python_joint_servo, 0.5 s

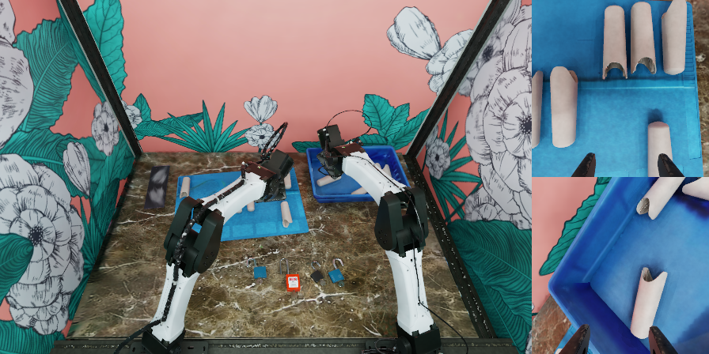R joints 18 135 120 -41 21 69, 579 -182 117, 60 -18 -78, -70 -58 -41, 44. L joints -34 126 105 -43 -12 -37, 460 39 96, 47 -7 -88, 7 -99 11, 47. Camera -119 64 891, 64 -1 -77, -1 -100 1
right.servo_j([0.308, 2.358, 2.093, -0.711, 0.368, 1.197])
right.gripper.move(0.044)
left.servo_j([-0.595, 2.204, 1.833, -0.748, -0.209, -0.638])
left.gripper.move(0.047)

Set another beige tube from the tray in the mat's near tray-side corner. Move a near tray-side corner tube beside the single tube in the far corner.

right.servo_j([0.236, 2.529, 2.380, -0.910, 0.317, 1.335])
right.gripper.move(0.045)
left.servo_j([-0.698, 2.289, 1.966, -0.852, -0.271, -0.781])
left.gripper.move(0.048)
